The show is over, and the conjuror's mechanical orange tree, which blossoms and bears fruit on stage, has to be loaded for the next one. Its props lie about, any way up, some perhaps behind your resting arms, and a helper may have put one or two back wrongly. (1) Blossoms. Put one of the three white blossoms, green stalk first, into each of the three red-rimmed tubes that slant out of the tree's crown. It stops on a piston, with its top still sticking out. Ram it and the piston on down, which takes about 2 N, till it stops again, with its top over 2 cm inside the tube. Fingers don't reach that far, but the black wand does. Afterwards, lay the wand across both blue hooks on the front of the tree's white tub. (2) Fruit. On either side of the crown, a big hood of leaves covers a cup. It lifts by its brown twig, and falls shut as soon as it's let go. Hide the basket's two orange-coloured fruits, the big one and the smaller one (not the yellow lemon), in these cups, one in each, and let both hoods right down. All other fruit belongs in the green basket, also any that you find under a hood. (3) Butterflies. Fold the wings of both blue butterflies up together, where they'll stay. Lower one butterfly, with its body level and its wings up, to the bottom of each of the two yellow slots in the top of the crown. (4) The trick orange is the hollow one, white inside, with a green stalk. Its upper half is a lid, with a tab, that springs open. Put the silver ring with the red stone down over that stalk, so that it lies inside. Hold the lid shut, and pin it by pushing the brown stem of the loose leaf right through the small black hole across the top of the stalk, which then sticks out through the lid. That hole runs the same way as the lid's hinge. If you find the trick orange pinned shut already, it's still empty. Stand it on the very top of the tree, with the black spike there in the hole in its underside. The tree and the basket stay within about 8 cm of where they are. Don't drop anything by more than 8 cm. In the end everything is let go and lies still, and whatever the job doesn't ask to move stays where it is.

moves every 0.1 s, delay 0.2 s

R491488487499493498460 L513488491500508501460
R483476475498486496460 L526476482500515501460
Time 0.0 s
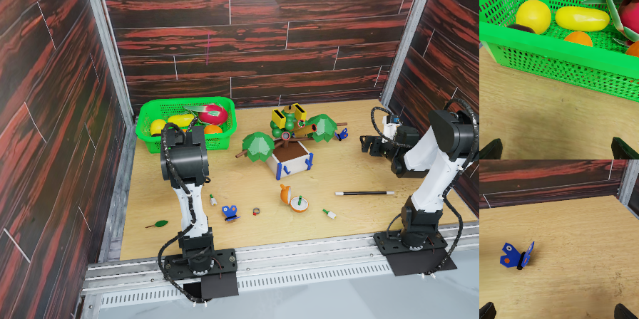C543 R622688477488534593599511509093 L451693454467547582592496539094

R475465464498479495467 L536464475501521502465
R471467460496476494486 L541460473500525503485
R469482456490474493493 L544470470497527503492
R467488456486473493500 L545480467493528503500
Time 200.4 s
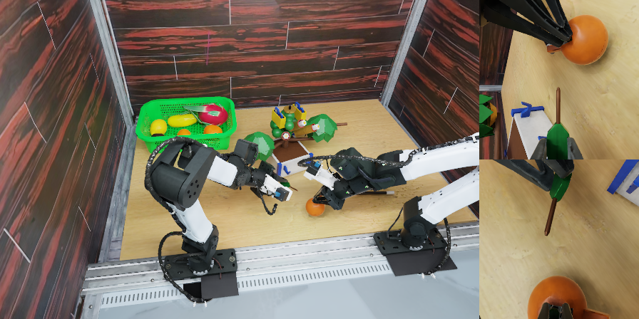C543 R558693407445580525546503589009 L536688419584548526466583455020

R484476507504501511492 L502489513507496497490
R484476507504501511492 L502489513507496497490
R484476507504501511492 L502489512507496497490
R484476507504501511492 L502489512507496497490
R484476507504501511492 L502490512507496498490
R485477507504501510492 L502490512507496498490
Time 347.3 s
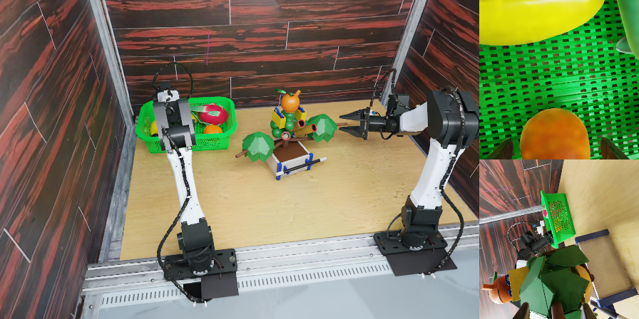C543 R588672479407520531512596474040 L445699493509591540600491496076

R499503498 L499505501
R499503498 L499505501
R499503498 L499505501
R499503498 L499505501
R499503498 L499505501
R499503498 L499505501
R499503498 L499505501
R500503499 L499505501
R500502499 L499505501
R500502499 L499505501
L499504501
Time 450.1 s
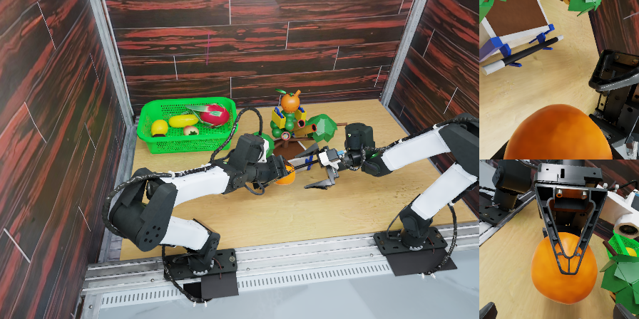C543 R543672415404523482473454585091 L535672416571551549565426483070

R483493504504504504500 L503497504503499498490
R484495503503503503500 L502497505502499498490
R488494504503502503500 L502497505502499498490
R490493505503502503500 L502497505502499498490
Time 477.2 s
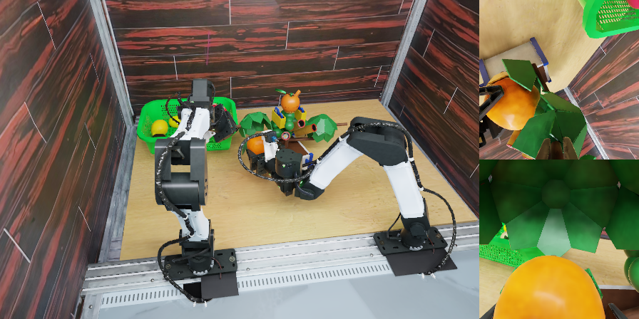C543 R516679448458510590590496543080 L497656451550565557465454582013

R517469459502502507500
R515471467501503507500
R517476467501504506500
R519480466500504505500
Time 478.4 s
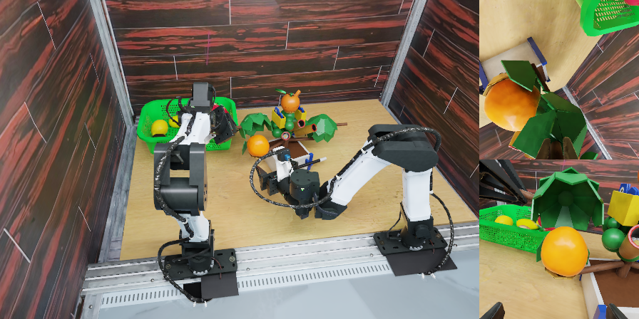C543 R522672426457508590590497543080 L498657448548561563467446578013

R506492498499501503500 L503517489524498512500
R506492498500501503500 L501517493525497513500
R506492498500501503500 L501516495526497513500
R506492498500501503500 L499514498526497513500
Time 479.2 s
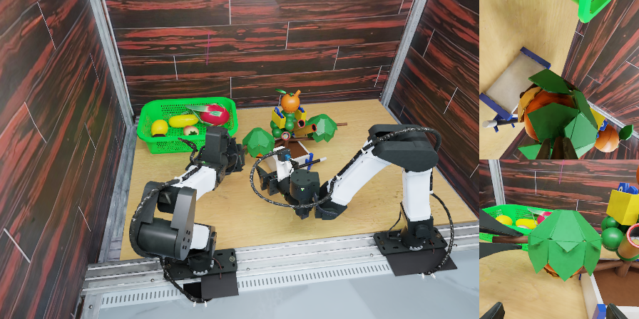C543 R523672426458508590590497543080 L503669439540539583480415549014

R505491498500501503500 L496513502520497510500
R505492498500501503500 L496506502516497508500
R505492498500501503500 L496500501511497507500
R504492498500501503500 L496502496506498505500
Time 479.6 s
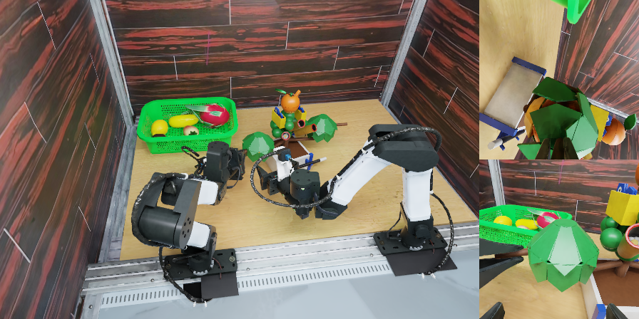C543 R523671426458508590590497543080 L503673441537526589486407534014

R504492498500501503500 L497504495504498504500
R504492498500501503500 L497505495503498504522
R504492497500501503500 L496506495502498504522
R504492498500500503500 L497507495501498504513
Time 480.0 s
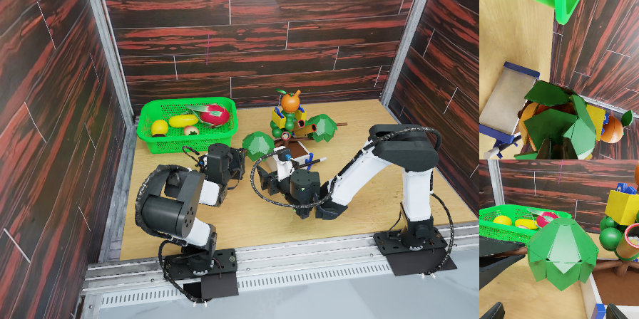C543 R523672426458508590591497542080 L502672441537523590487405530023

R503492498500500503500 L497509495500498504500
R503492498500500503500 L497509495500498504500
R503491498500500503500 L497509495500499504500
R503491497500500503500 L493507486500499503500
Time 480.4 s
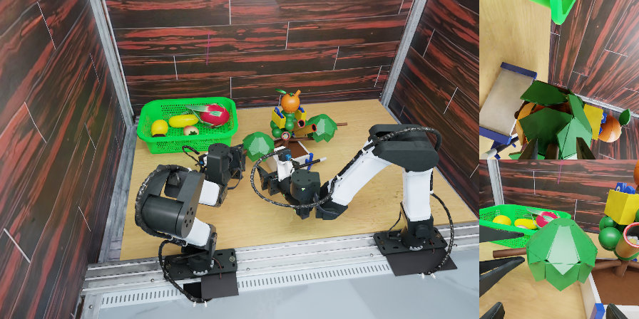C543 R523672426458508590591497542080 L502671441537523590487405529035

R503491497500500503500 L490505478499499503500
R503492497500500503500 L490505473498499503500
R503492498500500503500 L491513479496499504500
R503492498500500503500 L492522483493499505500
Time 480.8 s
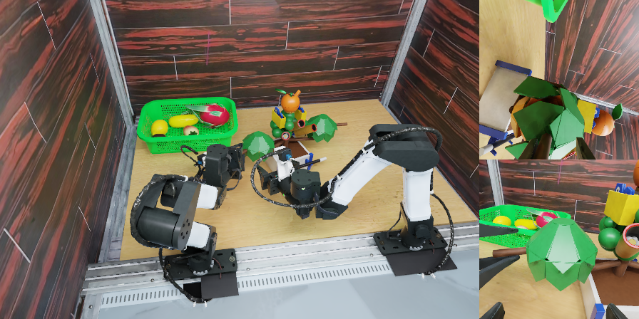C543 R523671426458508590591497542080 L501666437537517591486404524035

R503492497500500503500 L492527484491499505500
R503492497500500503500 L492523483492499505500
R503492498500500503500 L493519484494499504500
R503492497500500503500 L493521485494499504500
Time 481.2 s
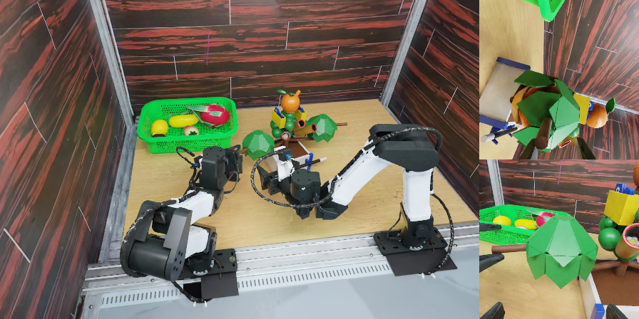C543 R523671426458508590591497542080 L500666434536519591486404525035

R503492497500500503500 L493523487493499504500
R503492498500500503500 L493525486492499504500
R503492498500500503500 L495526488492500504500
R503492497500500503500 L497526491493500504500
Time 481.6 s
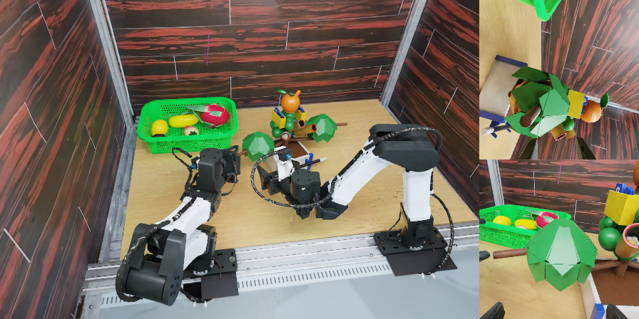C543 R523671426458508590591497542080 L498664431536518592486404525035

R503492497500500503500 L498526494493500504500
R503492498500500503500 L499526495493500504500
R503493498500500503500 L498525495494500504500
R503492497500500503500 L498523495495500504500
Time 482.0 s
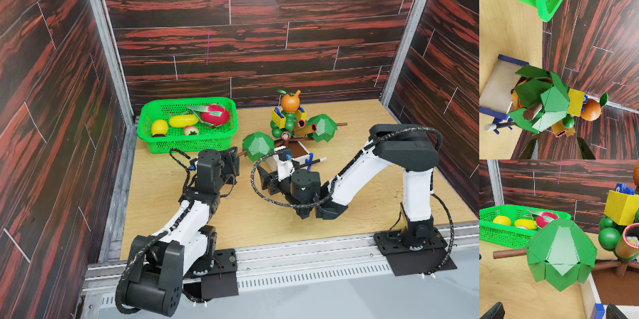C543 R523671426458508590591497542080 L498664429536519591486404526035

R503492497500500503500 L498522496495500504500
R503492498500500503500 L499522496495500504500
R503493498500500503500 L499522496495500504500
R503492497500500503500 L498522496495500504500
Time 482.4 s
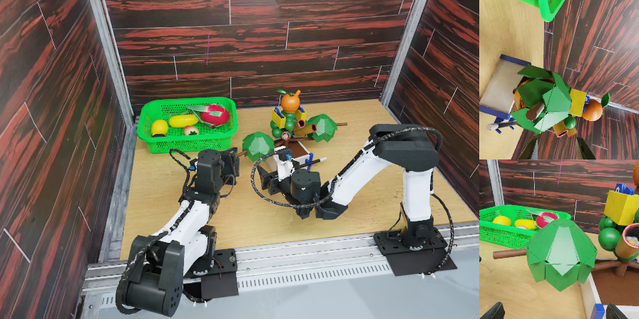C543 R523671426458507590591497542080 L498665429536520591486405526035

R503493498 L498522496495500504500
R502493498 L498522496495499504500
R502492497 L499521496495499504500
R502493498 L499521496495500504500
R502493498 L498521496495499504500
R502493497 L498521496496499504500
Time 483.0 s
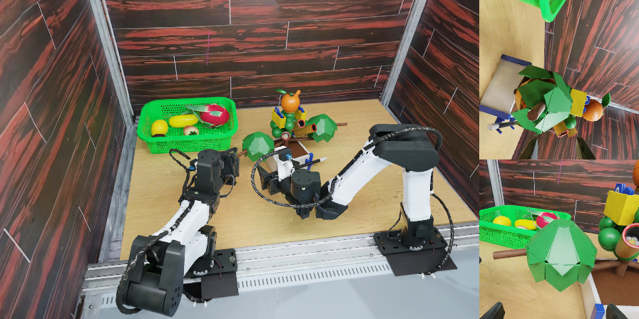C543 R523671426458507590591497542080 L498665429536520591486405527035

R503493497 L499520496496500504500
R503493498 L498520496496499504500
R502493497 L499520496496499504500
R502493498 L499520496496500504500
R502492498 L498520496496499504500
R502493497 L498520496496499504500
R502493498 L499520496496500504500
R502493498 L498520496496499504500
R502493497 L498520496496499504500
R500500500500500500500 L500500500500500500500
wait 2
L500502500
L500504499
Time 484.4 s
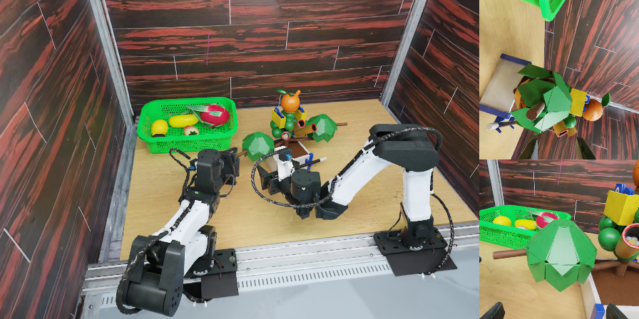C543 R523671426458507590591497542080 L498664429537520591486405526035

L500503499
L500501500
L500500500500500500500
hold
L500503499
L500503499
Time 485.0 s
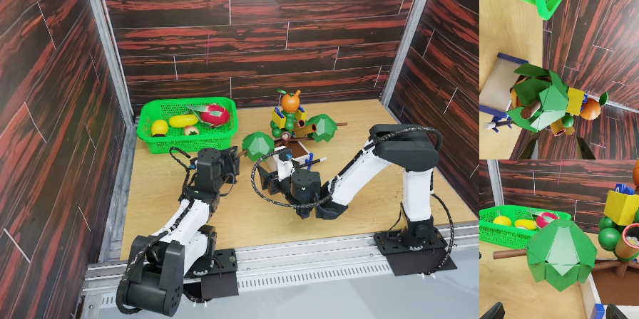C543 R523671426458507590591497542080 L498663430537519591485405526035

L499503499
L499503500
L499503500
L500503499
L500503499
L500503499
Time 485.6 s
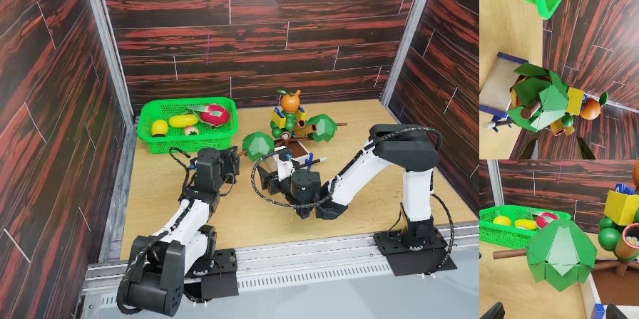C543 R523671426458507590591497542080 L498663430537519591485405526035

L500503499
L500503499
L500503499
L500503500
L499503500
L499503500
L499503500
L500503499
L500503499
L500503499
L499503500
L499503500
L499503499
L500503499
L500503499
L500503499
L499503500
L499504500
L499504500
L500504499
L500504499
L500503499
R500498499 L499508499498499502500
R501497499500500501500 L499512498498499502500
R501496499 L498515497497499503500
R501495499 L498518497497499503500
R501494498500500502500 L497521496496499504500
R501493498 L497524496495499504500
R502492498500500503500 L497523496495499505500
R502492498 L497521497496499504500
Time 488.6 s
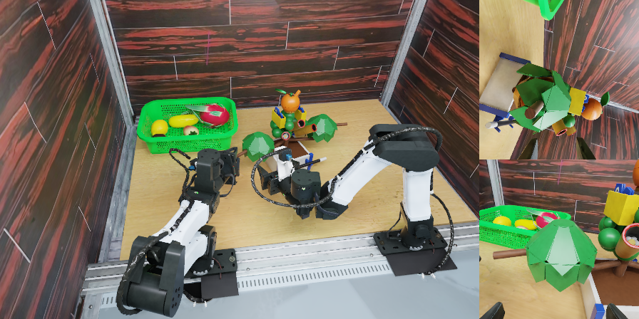C543 R523671426458507590591497542080 L498665429537520591485405527035

R502493498 L497519497496499504500
R501494498 L498518497497499504500
R501495498 L498516497497499504500
R501495498 L498516497497499504500
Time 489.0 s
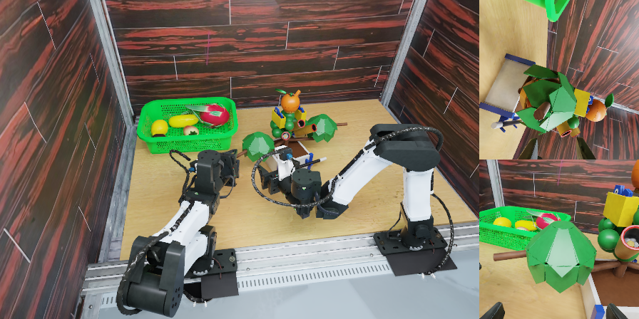C543 R523671426458507590591498542080 L498666429537521591486405528035

R501496499 L497515498497499503500
R501496499 L497515498497499503500
R502496499 L497515498497499503500
R502496499 L498515497498499503500
R501496499 L498515497498499503500
R501496499 L498515498498499503500
R501496499 L498513498498499503500
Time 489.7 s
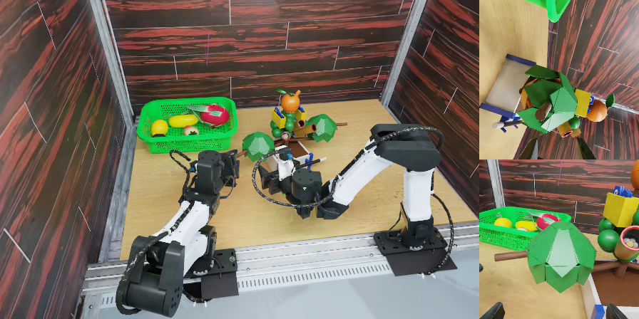C543 R524670426458507590591498542080 L498667429536522591486405529035

R501496499 L498512498498499503500
R501496499 L498512498498499503500
R501496499 L498512498498499503500
R501496499 L498512498498499503500
R501498500 L498512498498499503500
L498512498498499503500
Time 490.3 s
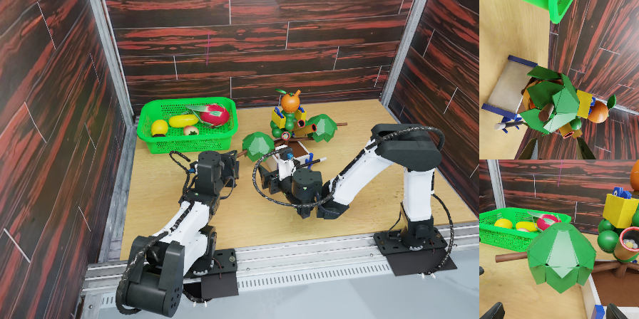C543 R524670426458506590591499542080 L498667429536522591486405529035

L498512498498500503500
L498511498498500503500
L499508498
L500506499
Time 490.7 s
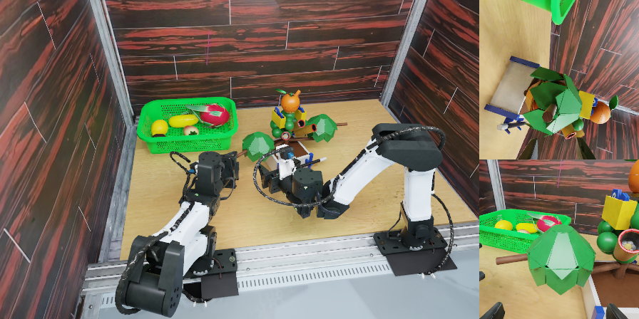C543 R524669426458506590591499542080 L497669429536523590488405529035

L499506499
L499506499
L499506499
L499506499
L499506499
L499506499
L499506499
L499506499
L499506499
R513495497 L490501488499500501525
R526490494 L481496477498500501525
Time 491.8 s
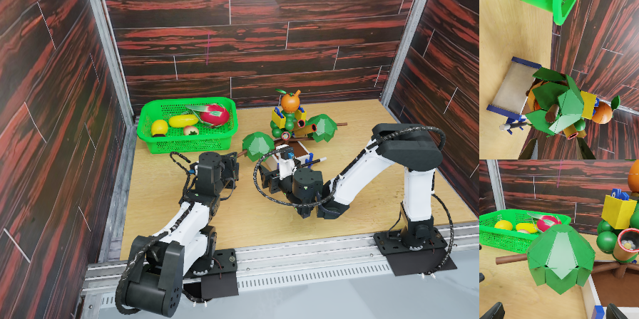C543 R524669426458506590591500542080 L497669429536524590488405529035

R525488494 L482495476498500501513
R525484493 L486497481495503502500
R523488493 L490501488491505502500
R525493493499500497500 L489495490493505501500
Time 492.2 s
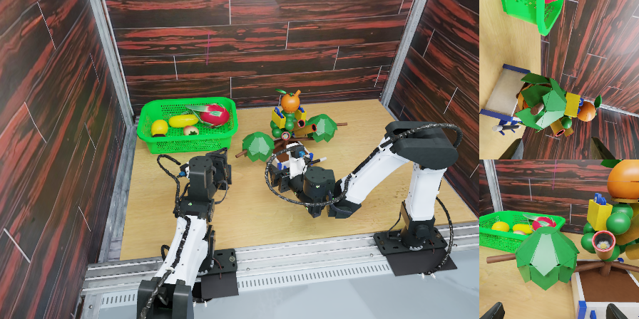C543 R532665425458505591591502542080 L491664423531520593487404525059

R515497495499500497500 L496489497497506500500
R506502497500500496500 L505490503499508500500
R500508498500500495500 L507492508499507500500
R499510499500500494500 L505490509501506500500
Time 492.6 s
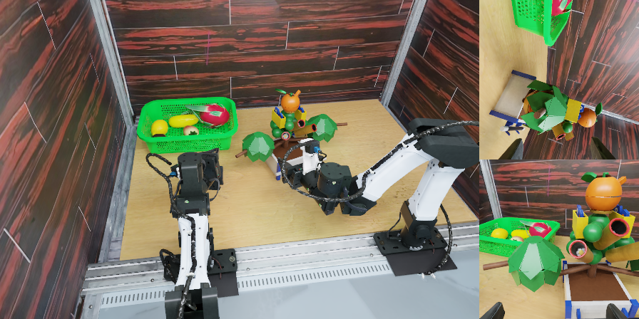C543 R538661423458504591591504542080 L485663423530526592487406531059

R498509499500500494500 L503482509505504501500
R498509499500499495500 L502478509507503501500
R498508499500499495500 L500479510506503501500
R498508499500499495500 L500480510505502501500
